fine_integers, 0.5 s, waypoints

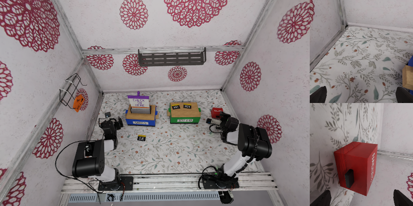R 407 -425 61, 90 -16 -40, 39 -9 92, 82. L 387 375 100, 91 25 -34, 27 -96 -1, 92. Camera -115 52 888, 64 1 -77, -2 -100 -3
40719,-42466,6101,16229,13352,8879,8153,38739,37541,9971,-24254,-3247,-17018,9240

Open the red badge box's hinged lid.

43027,-42849,5909,15956,13189,8991,8024,38740,37543,9975,-24252,-3248,-17019,9240
